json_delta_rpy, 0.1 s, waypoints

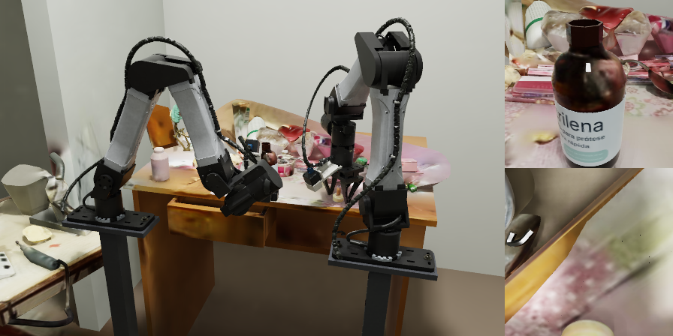R 249 -199 15, 0 0 -100, 65 76 0, 60. L 189 -2 70, 100 -1 -9, -1 -100 -1, 84. Camera -869 -266 549, 89 24 -39, 26 -97 0

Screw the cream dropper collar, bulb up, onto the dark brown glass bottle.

{"right": {"position": {"x": -1.8, "y": -0.1, "z": -6.6}, "rotation": {"roll": -0.1, "pitch": 0.2, "yaw": 0.1}, "grip": 0.65}, "left": {"position": {"x": 0.0, "y": 0.2, "z": 0.1}, "rotation": {"roll": 0.0, "pitch": 0.0, "yaw": 0.1}, "grip": 0.91}}
